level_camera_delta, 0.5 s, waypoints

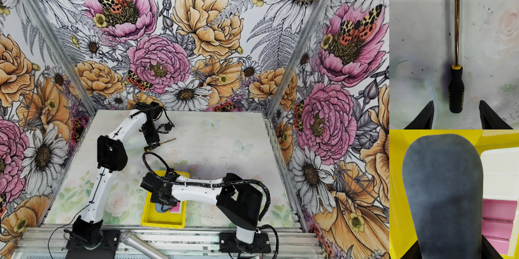R -129 833 291, -24 95 21, 96 25 -7, 62. L -220 836 599, -1 100 -1, 43 -1 -90, 58. Camera 895, 1 77 64, 100 -1 0

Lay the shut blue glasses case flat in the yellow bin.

R486510499499499502466 L500500500500500500501
